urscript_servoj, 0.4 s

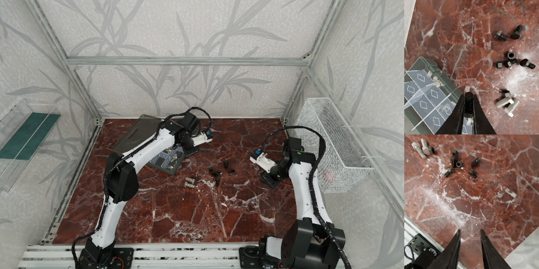R joints -14 75 65 -68 -19 -55, 258 -310 154, 27 27 -93, 69 -72 -1, 31. L joints -37 130 122 -58 5 33, 427 -28 114, 27 -31 -91, -92 -36 -15, 13. Camera -118 -62 888, 64 0 -77, 0 -100 0
servoj([-0.2366, 1.3097, 1.1298, -1.1810, -0.3271, -0.9666]) # right
rq_move(170) # right
servoj([-0.6398, 2.2704, 2.1276, -1.0044, 0.0823, 0.5815]) # left
rq_move(220) # left

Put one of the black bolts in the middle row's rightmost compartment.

servoj([-0.5245, 2.2628, 2.1462, -0.8745, 0.1713, 0.5904]) # left
rq_move(255) # left
